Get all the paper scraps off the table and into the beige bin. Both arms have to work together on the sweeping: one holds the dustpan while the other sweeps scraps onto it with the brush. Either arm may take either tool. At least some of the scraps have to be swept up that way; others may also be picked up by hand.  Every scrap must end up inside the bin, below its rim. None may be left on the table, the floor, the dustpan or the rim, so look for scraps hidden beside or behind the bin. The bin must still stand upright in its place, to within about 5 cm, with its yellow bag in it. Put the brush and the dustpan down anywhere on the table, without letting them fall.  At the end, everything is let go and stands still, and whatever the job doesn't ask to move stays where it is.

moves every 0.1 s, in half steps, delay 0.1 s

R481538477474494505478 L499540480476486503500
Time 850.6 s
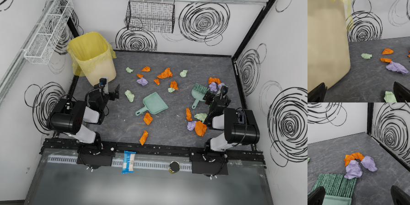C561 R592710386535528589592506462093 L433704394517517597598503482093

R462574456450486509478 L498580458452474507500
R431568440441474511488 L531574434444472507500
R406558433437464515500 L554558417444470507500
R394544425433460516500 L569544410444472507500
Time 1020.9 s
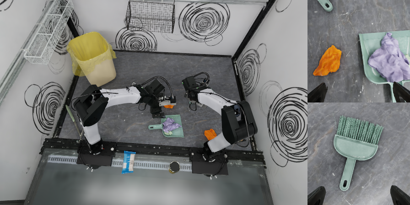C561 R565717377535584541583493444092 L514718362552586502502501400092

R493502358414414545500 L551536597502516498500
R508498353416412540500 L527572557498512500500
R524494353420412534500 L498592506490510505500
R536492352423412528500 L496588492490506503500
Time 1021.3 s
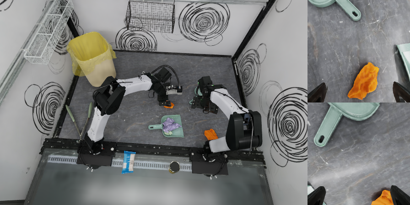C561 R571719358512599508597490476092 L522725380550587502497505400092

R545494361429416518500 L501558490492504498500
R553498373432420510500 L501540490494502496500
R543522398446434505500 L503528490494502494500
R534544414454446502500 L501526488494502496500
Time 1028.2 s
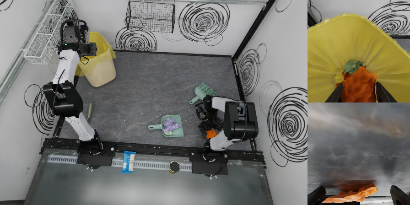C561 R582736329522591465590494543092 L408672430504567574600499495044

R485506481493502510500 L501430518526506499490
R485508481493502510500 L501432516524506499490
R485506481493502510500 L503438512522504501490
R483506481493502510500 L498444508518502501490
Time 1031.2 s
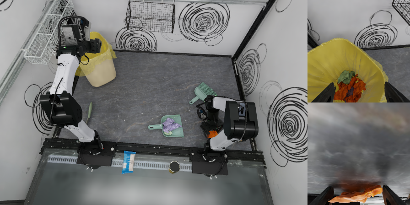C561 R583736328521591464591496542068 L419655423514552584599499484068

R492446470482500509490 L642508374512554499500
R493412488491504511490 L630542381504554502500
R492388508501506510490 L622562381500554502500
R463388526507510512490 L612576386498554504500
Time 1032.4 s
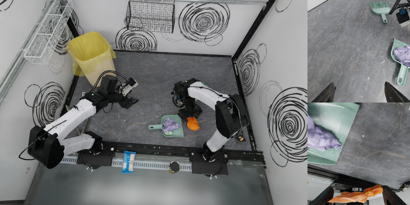C561 R541717341520594473583498555068 L474698361564567538552499415068

R364518511499504510490 L572586420499536512500
R420528500496506508490 L549562447499524510500
R454532498496506506490 L532538470500514506500
R480530493496506506490 L516512495
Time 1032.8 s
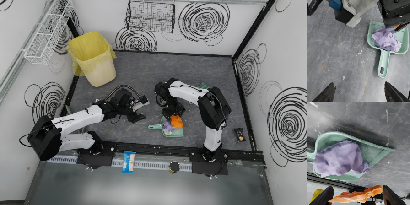C561 R527721344520595474583498556068 L483709350564573525537499407068

R487530491496506504490 L510504503
R495528484494504502490 L504504504
R499524486492504500490 L502506502500498498500
R497514486492502502490 L502506502
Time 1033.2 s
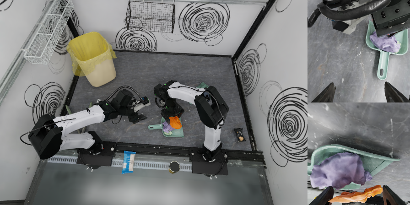C561 R526726344519595475583498555068 L484709350565572525536500407068

R495506486494502502490 L502506502
R495500486494502502490 L502504502
R495498486494502502490
R495498486494502502490 L500504500
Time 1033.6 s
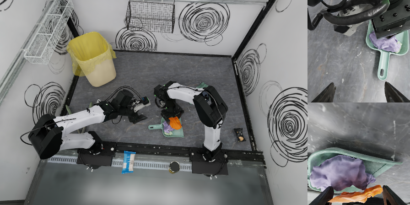C561 R526727344519595475583498555068 L484710350565572525536500407068

R495498486494502502490
R497498486494502502490
R497498488494502502490
R497498490
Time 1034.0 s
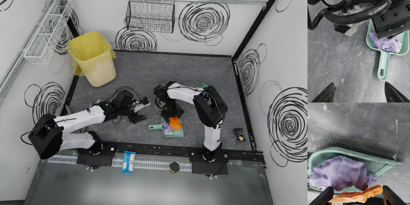C561 R526728344519595473584499555068 L484710350565571525536500407068

R500498494
R500498496
R502498496
R502498498
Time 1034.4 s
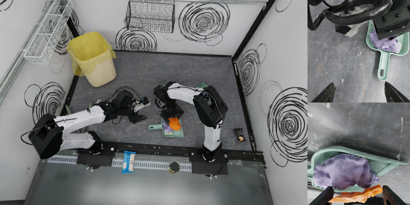C561 R525728343518594472584500554068 L484710350565571525536500407068

R502498498
hold
hold
hold
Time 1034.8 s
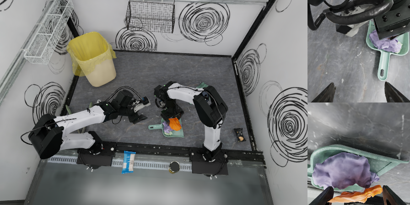C561 R526727343518594471584500554068 L484710350565571525536500407068

hold
R500498500500500500525 L500500500500500500492
R500498500500500500525 L500500500500500500492
R500494500502500500522 L500500500500500500495
R502492500
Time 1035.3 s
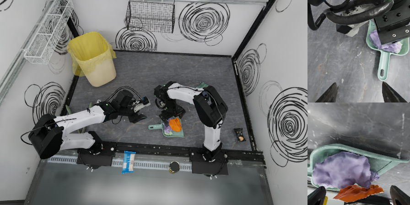C561 R526727343518594471584500554091 L484710350565571525536500407061

R502478500506500502500 L510488507504502494500
R504466502510500503500 L521478513509502489500
R503436510525500511500 L552476501515512477500
R501412520535500518500 L581478486518522467500
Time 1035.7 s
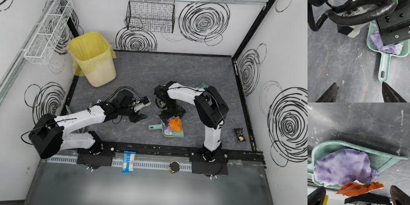C561 R526725342517595472584500554091 L485709351567570527536501407060

R540404532547508524500 L610508458514536465500
R580410544551516525500 L627528441510544463500
R633430561559532525500 L613552442504540468500
R659442584567542524500 L594562451503534472500
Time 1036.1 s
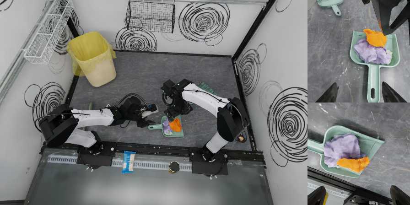C561 R536709345501600494589501545091 L501720341576563513517500402060

R667456599573550520500 L557552477505520478500
R668460609575552516500 L536542494505510482500
R650476608566550507500 L522518505505506484500
R635486601556546501500 L520508505505504486500
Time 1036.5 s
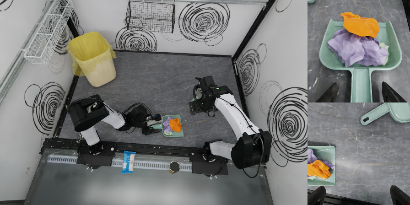C561 R562705353496598520599501515091 L504733338578563508512498401060

R590490581544528498500 L516498505505504488500
R556488569536516498500 L510496505504502492500
R527482557530506496500 L506496504502502494500
R513480547524500499500 L504496502
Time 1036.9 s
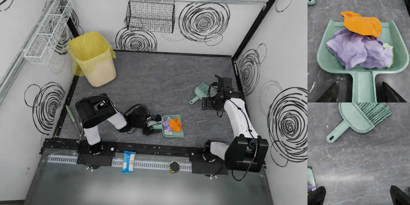C561 R577707359502595533600500496091 L506735339580560509511500401060

R510480540522500497500 L504496500
R510482536518500497500 L504498498
R510482534518500497500 L504498498
R510482534518500497500 L504498498
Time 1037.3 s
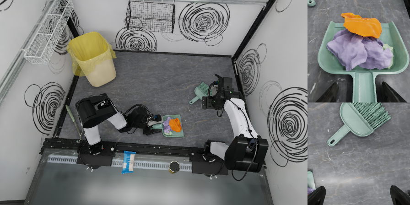C561 R577706361502594535600500496091 L506735339580559509511500401060

R510484530516500497500 L504498498
R507486524514500499500 L504496498
R503490516510500499500
R501494510
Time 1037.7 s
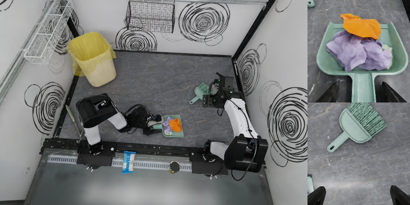C561 R578705364502592540600499496091 L506735339581558508511500401060

R498496504
hold
hold
R498502496
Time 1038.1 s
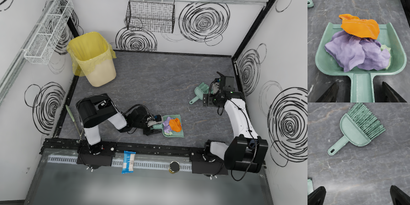C561 R578704365503591542600499496091 L506735339581558508510499401060

hold
hold
hold
hold
L500500502500500500460
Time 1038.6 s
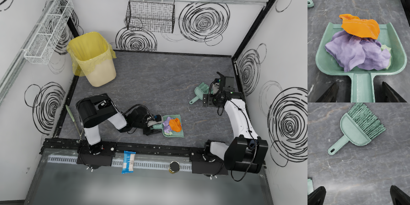C561 R578704365502591542600499496091 L506735339581558508510499401060

L500500502500500500460
L500500500500500500460
L502500500500500500474
L502500500500500500475
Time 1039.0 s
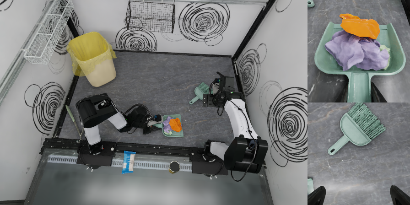C561 R578704365502591542600499496091 L506735339581558508510499401026

L502500500500500500475
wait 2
L500502498
L498502496498500502490
L496492496496500500490
L494480494494500498490
L490452493494500494490
L488424493493500488490
L466418504494490492490
